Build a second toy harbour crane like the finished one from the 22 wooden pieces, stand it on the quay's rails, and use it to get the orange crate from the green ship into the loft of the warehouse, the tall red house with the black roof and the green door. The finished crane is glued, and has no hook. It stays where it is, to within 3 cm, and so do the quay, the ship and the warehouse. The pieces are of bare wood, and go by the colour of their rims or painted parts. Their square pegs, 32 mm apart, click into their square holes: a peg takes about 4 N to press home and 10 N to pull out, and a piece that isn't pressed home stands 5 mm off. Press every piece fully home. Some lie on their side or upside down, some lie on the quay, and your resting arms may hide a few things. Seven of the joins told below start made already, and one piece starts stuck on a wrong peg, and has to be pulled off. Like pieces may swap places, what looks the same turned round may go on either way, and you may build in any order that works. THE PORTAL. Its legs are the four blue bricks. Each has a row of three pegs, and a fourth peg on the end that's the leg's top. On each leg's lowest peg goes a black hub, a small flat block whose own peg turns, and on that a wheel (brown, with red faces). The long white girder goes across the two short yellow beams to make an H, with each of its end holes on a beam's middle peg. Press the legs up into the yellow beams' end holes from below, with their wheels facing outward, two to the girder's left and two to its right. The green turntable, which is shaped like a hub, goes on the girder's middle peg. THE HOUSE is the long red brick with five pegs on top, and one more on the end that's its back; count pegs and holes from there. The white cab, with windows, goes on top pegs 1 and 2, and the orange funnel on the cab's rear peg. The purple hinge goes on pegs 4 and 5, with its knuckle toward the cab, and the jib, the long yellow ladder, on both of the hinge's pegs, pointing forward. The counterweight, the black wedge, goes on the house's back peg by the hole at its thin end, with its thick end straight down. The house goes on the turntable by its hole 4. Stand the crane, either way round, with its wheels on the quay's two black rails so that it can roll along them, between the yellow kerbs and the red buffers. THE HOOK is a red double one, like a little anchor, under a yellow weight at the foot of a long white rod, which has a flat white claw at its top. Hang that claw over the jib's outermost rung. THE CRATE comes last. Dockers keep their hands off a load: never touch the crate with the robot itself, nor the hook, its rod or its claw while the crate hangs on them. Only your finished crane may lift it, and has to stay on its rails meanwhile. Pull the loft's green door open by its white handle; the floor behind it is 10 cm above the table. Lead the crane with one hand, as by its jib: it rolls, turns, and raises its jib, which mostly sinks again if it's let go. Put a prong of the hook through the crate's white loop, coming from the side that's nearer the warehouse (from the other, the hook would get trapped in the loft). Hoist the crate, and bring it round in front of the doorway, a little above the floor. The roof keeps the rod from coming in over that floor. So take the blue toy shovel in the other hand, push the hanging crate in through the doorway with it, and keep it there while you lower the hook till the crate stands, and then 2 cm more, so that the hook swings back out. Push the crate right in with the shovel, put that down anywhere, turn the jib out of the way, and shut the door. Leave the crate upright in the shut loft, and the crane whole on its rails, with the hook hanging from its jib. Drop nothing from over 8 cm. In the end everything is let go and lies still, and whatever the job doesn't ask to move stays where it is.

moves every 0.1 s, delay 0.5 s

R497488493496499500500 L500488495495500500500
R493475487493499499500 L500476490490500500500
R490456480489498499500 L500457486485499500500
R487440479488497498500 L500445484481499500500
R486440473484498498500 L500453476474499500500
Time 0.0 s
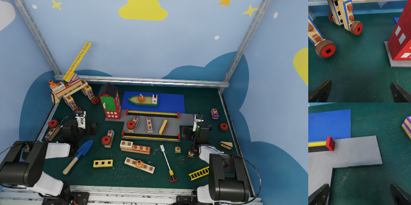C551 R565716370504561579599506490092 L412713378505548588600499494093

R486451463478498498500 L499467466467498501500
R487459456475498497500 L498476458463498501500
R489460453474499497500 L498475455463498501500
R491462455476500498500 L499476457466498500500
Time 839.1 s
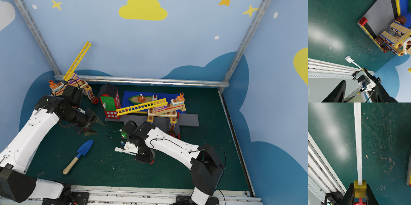C551 R499701321503600500529500596015 L446672343555583508556456570046

R498502501 L507525482471485498500
R498501501 L507520484476488498500
R498501501 L509516486482492498500
R498501501 L510513487486496498500
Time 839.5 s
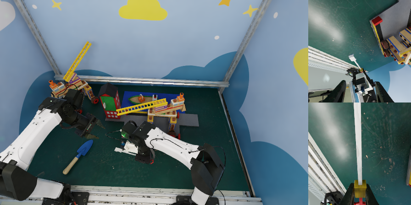C551 R499701321503600500529500596015 L445677340555583500542472586046

L510513488488498498500
L510512488489500498500
L510512488489500498500
L510512487489500499500
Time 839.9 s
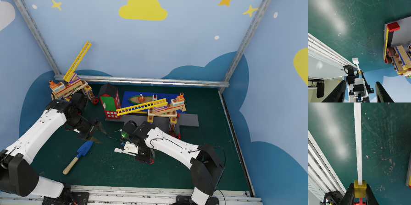C551 R499701321502600499527500596015 L446684338556583492530489595046

L510512487490500499500
L508510487490500499500
L506508488490500499500
L505505489491500499500
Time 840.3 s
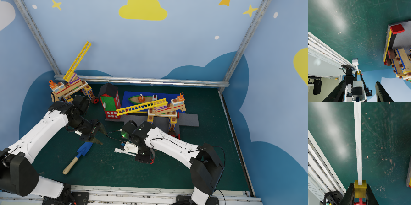C551 R499701321502600499527501596015 L447687337556582491527493596046

L504505488491501499500
L504505488491501499500
L504505487491501499500
L504505487491501499500
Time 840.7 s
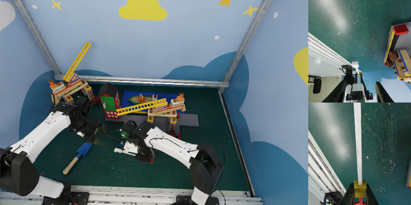C551 R499701321502600498527501596015 L449689337556582490526494596046

L504505487491501499500
L504505487490501499500
L504505487490501499500
L504505486490501499500
L504504486491501499500
L504504486491501499500
L504504486491501499500
L504504486491501499500
L504504486491501499500
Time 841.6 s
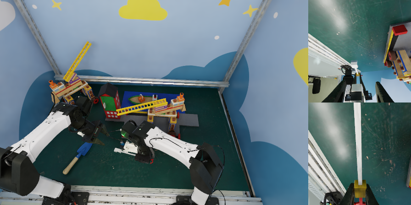C551 R499701321502600498527501596015 L449689337556582490526494596046

L503504487491501499500
L502504490493500499500
L501502494495500500500
L500501496
L500500497
L500500498
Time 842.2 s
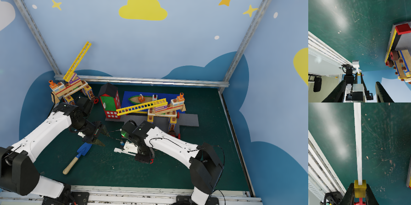C551 R498701321502600498527501596015 L450690336557581487526496596046

L500499498
L500499498
hold
hold
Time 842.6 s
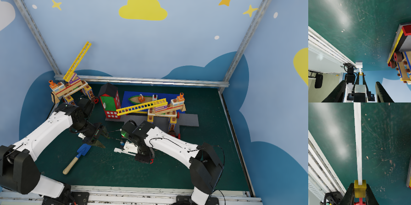C551 R498701321502600498527501596015 L450690334557581484526500596046

hold
hold
hold
hold
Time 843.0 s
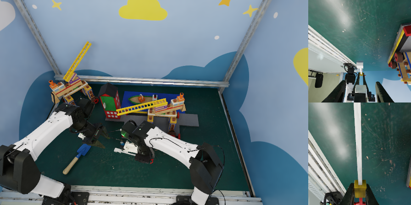C551 R499701321502600498527501596015 L450691334557581484526501596046

hold
L501499501
L507506498501500498500
L513513495500499497500
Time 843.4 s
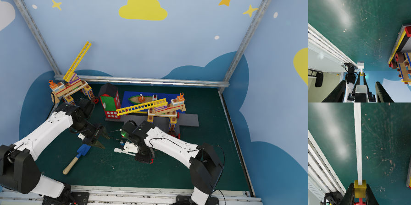C551 R499701321502600498527501596015 L450691334557581483526502596046

L511513495
L511513496
L511510499502498498500
L511511497502499498500
L510510498502499498500
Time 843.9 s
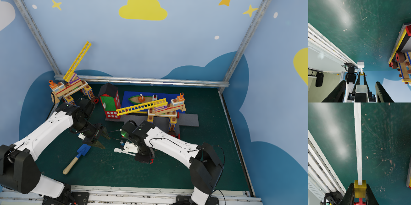C551 R498701321502600498527501596015 L451691333557580482527503596046

L508508500503498498500
L507507501503498498500
L506506501503498498500
L505505501503499499500
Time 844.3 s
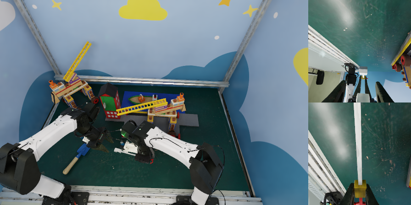C551 R498701321502600498527501596015 L455696331558579480527505596046

L505505500503499499500
L505505500503499499500
L503505500
L501502501
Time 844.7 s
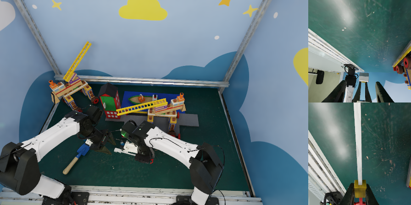C551 R498701321502600498527501596015 L457699330558579480526505596046

hold
hold
hold
hold
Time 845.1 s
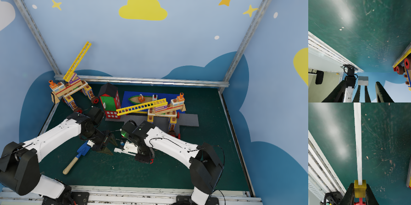C551 R498701321502600498527501596015 L459701330559579480526505596046

hold
hold
hold
hold
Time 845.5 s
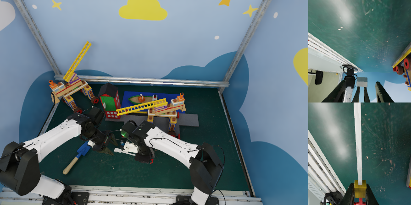C551 R498701321502600498527501596015 L459701330559578481526504597046

hold
hold
L499501500500500500460
L499501500500500500460
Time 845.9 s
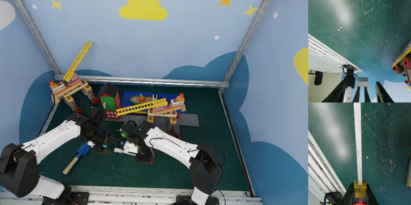C551 R498701321502600498527501596015 L459701330560578482526503597046

L499501500500500500474
L500500499500500500485
L500501499500500500485
L499500499500501500485
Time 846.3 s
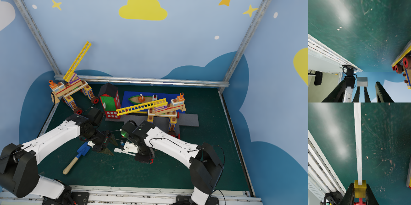C551 R498701321502600498527501596015 L459701330560578482526502597036

L499500500
hold
hold
hold
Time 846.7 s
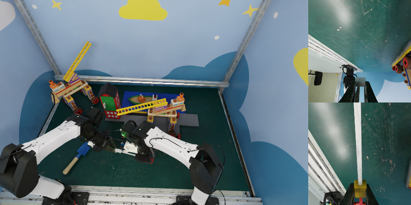C551 R499701321502600498526501596015 L459701330560578483525502597015

R500500500501500500528
R500500500501500500528
R500500500501500500521
hold
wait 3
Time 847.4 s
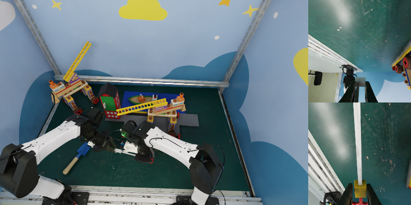C551 R498701321502600498526501596031 L459701330560578482525502597015

hold
R502500499 L501500502
hold
hold
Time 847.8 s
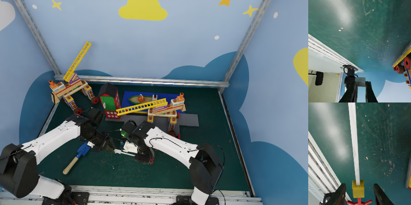C551 R498701321502600499527501596042 L459701329559578482526502596015

hold
hold
hold
hold
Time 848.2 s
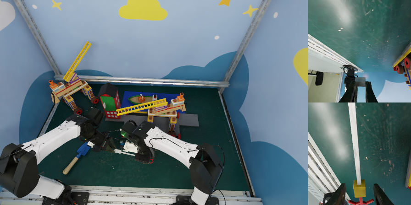C551 R498701321502600499527500596042 L459701329559578482527503596015

hold
hold
hold
hold
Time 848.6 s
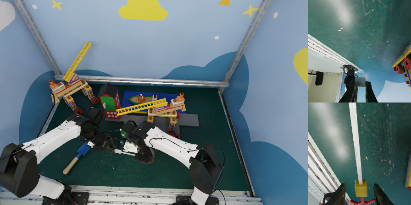C551 R498701321502600499527500596042 L459701329559578482527503596015

hold
hold
hold
hold
hold
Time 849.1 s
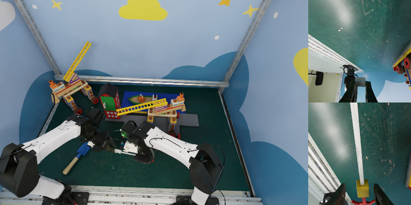C551 R499702321502600499527500596042 L459701329559578482527503596015

R500487500
R500475500
R500462503503500504500
R501454506507501507500
R505460507512500511500
R508466510516500514500
R508475515518499516500
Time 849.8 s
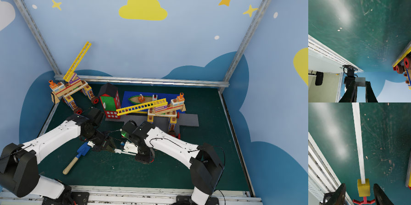C551 R499701321502600499527500596042 L459701330559578482527502596015

R506483519520498517500
R501485523521496517500
R498485526523495517500
R496481529525492516500 L499497501504503500490
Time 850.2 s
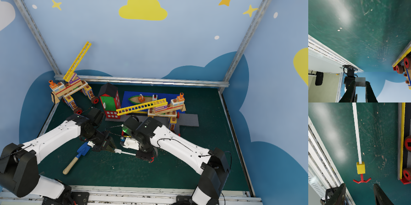C551 R500689321494600507527495596042 L459701330559578482527502596015

R496479531527490515500 L498494503508506500490
R496477533528487511500 L495491505513511501490
R496476533528485508500 L493488506517515501490
R496475534528483504500 L490487506520517502490
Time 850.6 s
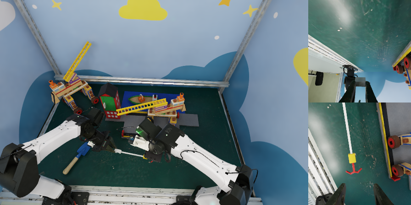C551 R505684322482596522529484594042 L459701330559578482527502596015

R496476533527481501500 L488486506521518503490
R496476533527479499500 L485486507522518504490
R495476531526478498500 L484484508523519504490
R494476530526477499500 L483484508523519504490
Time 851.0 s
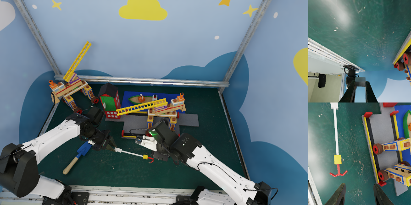C551 R509680328467585541524466591042 L459699331560578483532496595015

R493476530527476500500 L482484507523519504490
R492477530528477503500 L482484507523520504490
R491477529529477505500 L482483507523520504490
R488476528530478509500 L482483508524520504490
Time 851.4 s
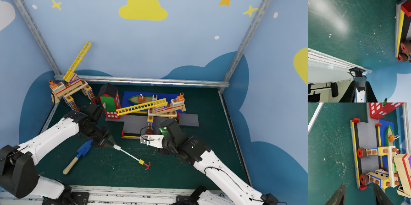C551 R513677336462576553510447584042 L458696334558581488547479585015

R487473527532479511500 L482482508524520504490
R485471526533480513500 L481482508524520505490
R485469526533480514500 L481481508524521505490
R485467525534481515500 L481481508524521505490
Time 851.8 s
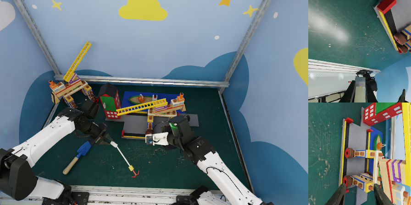C551 R516675343455567559495432573042 L455691336556582493562464570015

R485467524534481515500 L482481508524521504490
R484469522534480514500 L482481508524521504490
R484469521535479513500 L483481508524521504490
R482468520535478512500 L484481507524521504490
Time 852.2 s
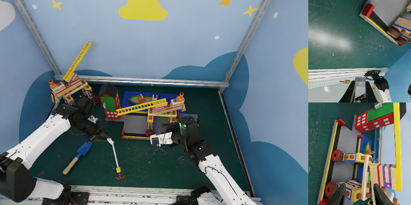C551 R517676349442552563490419557042 L452686339555583499573452549015

R481468518535477511500 L485481507524521503490
R475468516531480509500 L487480507525521503490
R471469514526483507500 L489479507525521502490
R478468509522488505500 L491479507525522501490
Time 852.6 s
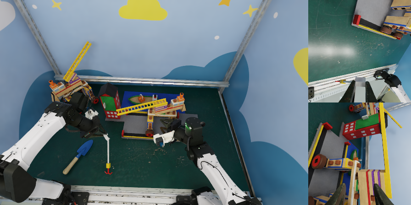C551 R515676356429531563494408538042 L448681343556583505580445525015

R485466506519492504500 L492479507525522501490
R493470504516496503500 L494479508526521501490
R495476503512497502500 L495480508526521500490
R495479504510498502500 L496480508526521500490
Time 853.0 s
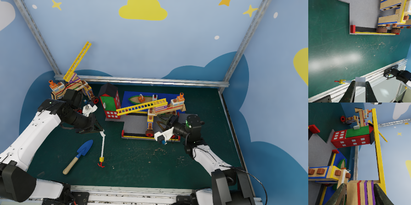C551 R511676363417513554497402520042 L444677346556582511583444499015

R495480504510498502500 L497479509527521500490
R495480504510498502500 L499478510528521500490
R496480504510498502500 L500479511529521500490
R496481504509498501500 L500479512529520501490
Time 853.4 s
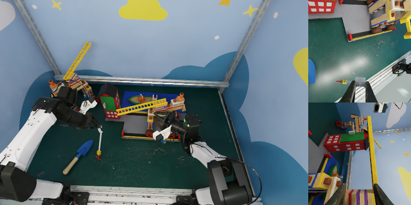C551 R508673364413507550498401511042 L442673348559579515580446473015

R496482504509498501500 L501479512530520501490
R496482504509498501500 L502479513530520501490
R496482504509498501500 L503479513530520500490
R496482504509498502500 L504479514530520500490
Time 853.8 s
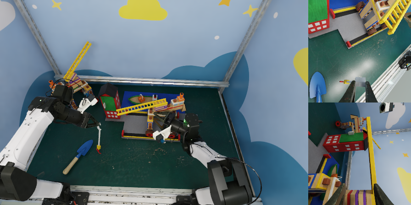C551 R507672364413506549499401510042 L441670350563575518572452449015

R496482504508498502500 L505480514529520500490
R496482504508498502500 L508481516529520500490
R496482505508498502500 L510484516527519500490
R496482505508498502500 L508487514521514500490
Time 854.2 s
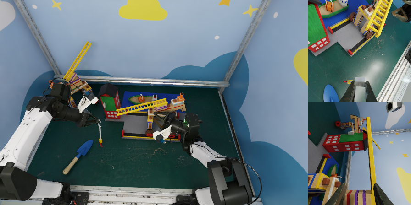C551 R507672364413506549498400510042 L442667352567571522560465428015

R496482505508499502500 L510489511516511500490
R496482505508499502500 L510490510513508499490
R496482505508499502500 L511491509511506499490
R497482505508499502500 L512492508509506499490
